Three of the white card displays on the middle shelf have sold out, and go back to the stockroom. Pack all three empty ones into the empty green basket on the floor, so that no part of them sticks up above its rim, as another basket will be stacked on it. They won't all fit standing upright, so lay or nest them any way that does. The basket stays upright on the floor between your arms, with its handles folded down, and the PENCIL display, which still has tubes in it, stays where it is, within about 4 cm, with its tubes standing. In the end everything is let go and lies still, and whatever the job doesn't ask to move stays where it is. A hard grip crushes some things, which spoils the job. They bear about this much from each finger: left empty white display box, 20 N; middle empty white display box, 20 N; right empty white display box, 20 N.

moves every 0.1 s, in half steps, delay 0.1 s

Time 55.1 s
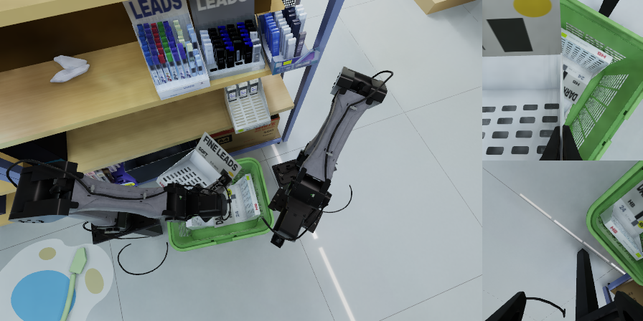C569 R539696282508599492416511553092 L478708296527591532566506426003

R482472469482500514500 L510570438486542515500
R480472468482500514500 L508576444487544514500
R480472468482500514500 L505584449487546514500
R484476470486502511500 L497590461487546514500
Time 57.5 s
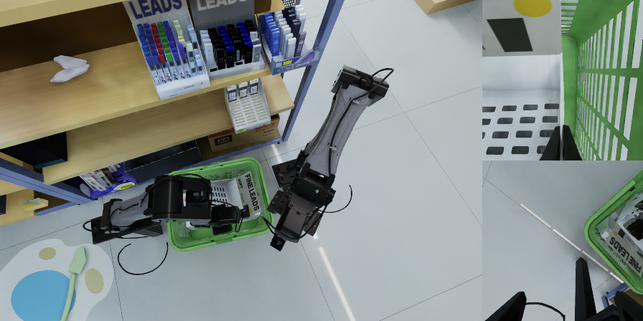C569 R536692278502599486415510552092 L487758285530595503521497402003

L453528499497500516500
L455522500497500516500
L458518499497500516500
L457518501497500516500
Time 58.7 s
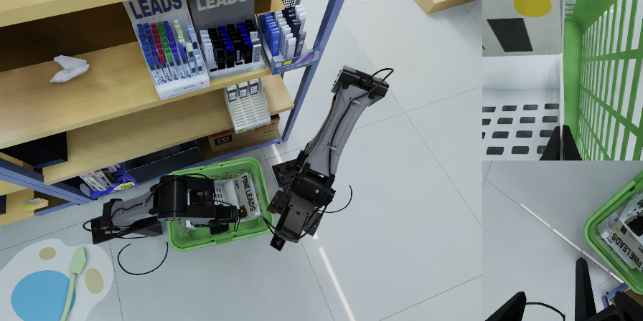C569 R536692278502599486415510552092 L483762285525597502521496402003

hold
hold
hold
hold
L503498499500500500518
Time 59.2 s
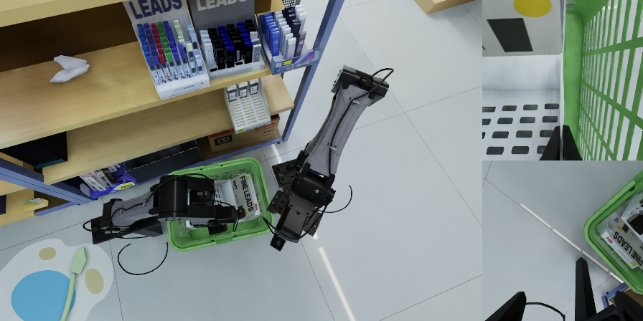C569 R536692278502599486415510552092 L481762285523597502521497402003

L503498499500500500518
L498500499499500502510
L494502499
L487480498499500506500
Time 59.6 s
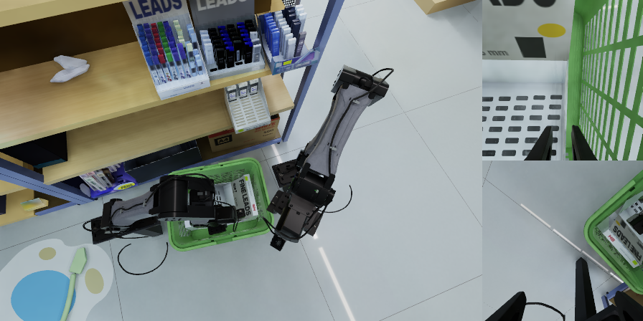C569 R536692278502599486415510552092 L481762285523597502521497402020

L481460497498500508500
L480426499498500508500
L494396499
L490384497499502502500
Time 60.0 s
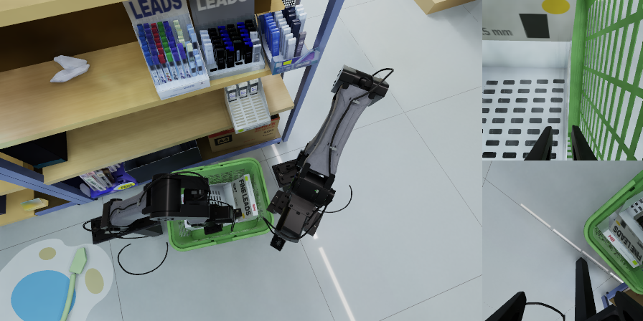C569 R536692278502599486415510552092 L477757285518598501521498402020

L473386496500504509500
L453392495500504513507
L443396494498506517507
L436398493498506517518
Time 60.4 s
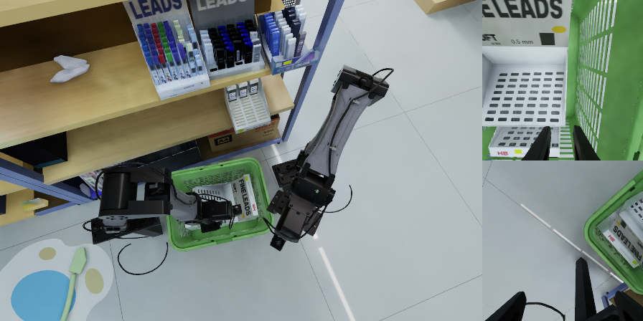C569 R536692278502599486415510552092 L476739285518598502521498402025

L435400492498506517515
L431404491498506517522
L429406490498506517515
L434406490499506515522
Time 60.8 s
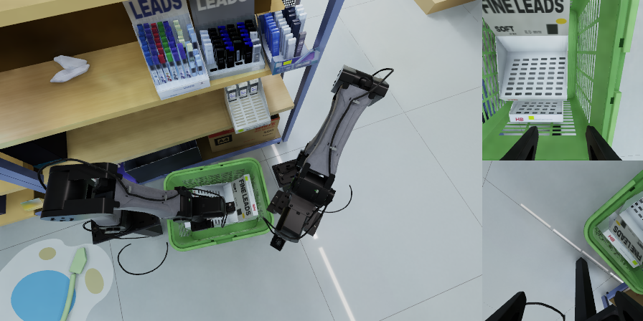C569 R536692278502599486415510552092 L470723284515599502519499402052

L438404490498506513515
L457408492499506506522
L473410491500506500515
L481424493500506500515
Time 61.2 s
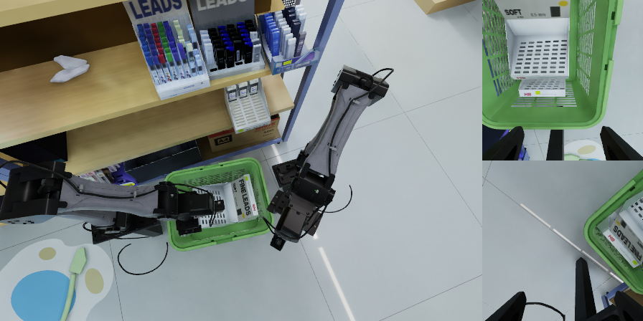C569 R536692278502599486415510552092 L461710284511599501518500402080

L484434492500506500508
L487442494501506498500
L490444493500506496500
L495446493500506496500
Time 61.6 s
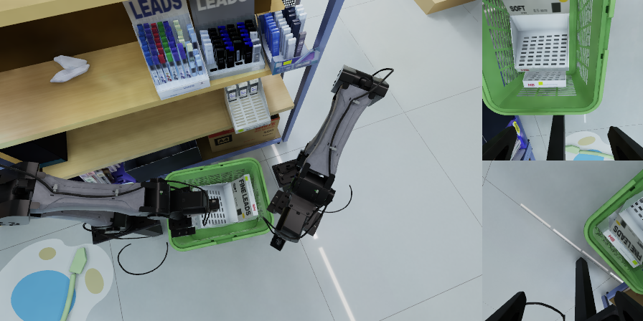C569 R536692278502599486415510552092 L458703283509600501517500401091

L499448493501506494500
L501452494501504494500
L501456494501504494500
L504456495500504491500
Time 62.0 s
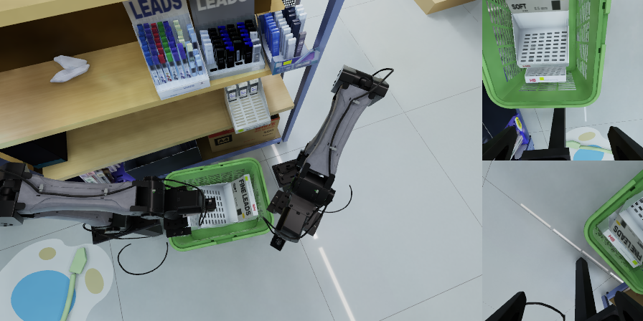C569 R536692278503599486415510552092 L456699283508600501516500401091

L509456495501504489500
L511462496501504489500
L513468495501504489500
L513472495500504491500
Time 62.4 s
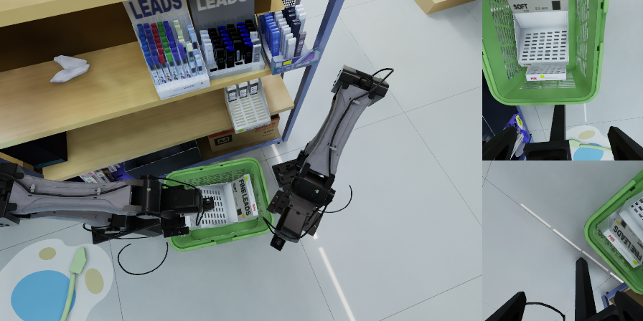C569 R536692278503599486415510552092 L455696283509600501516500401091

L515474496500504491500
L515474496500504491500
L515474496501504489500
L513478495500504491500
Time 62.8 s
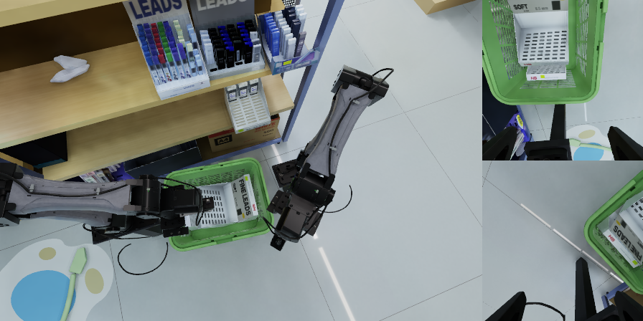C569 R536692278503599486415510552092 L455695283510600501515500401091

L508486497501502494500
L503494499
hold
hold
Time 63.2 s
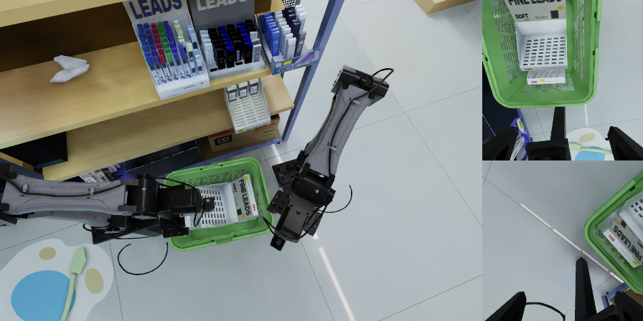C569 R536692278503599486415510552092 L457693282513599501514499401091

hold
hold
hold
hold
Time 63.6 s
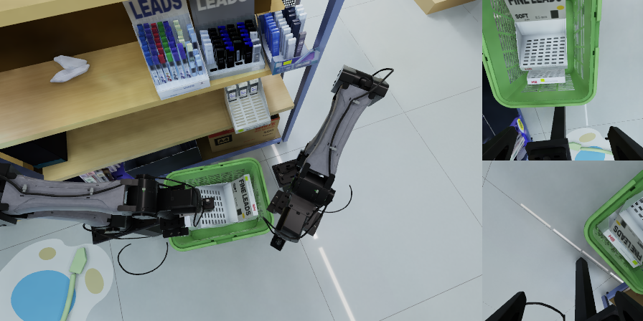C569 R536692278503599486415510552092 L457693282513599501514499401091

hold
hold
hold
hold
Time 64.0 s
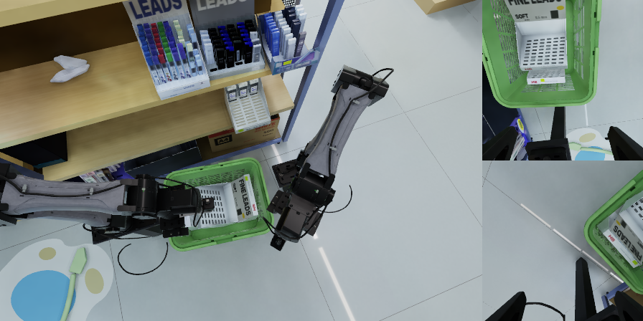C569 R536692278503599486415510552092 L457693282513599501514499401091

hold
hold
hold
hold
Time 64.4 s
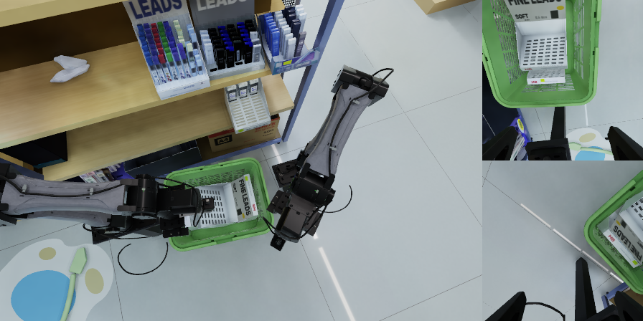C569 R536692278503599486415510552092 L457693282513599501514499401091

done
